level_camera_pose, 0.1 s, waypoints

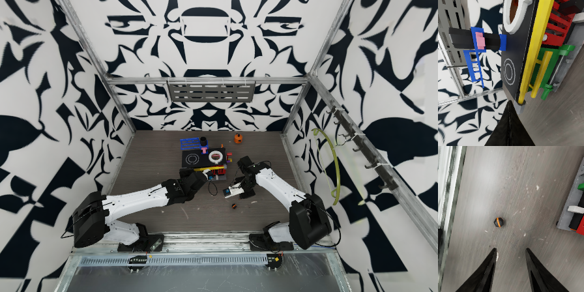R 112 790 333, -26 97 -1, -35 -8 93, 45. L -140 699 418, -12 45 88, 10 89 -44, 0. Camera 891, 1 77 63, 100 -1 0
R528698333474597499465492593045 L465675355488545588510589456000

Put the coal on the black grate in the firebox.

R527704328478597490456500590045 L462676353490551586509586450000
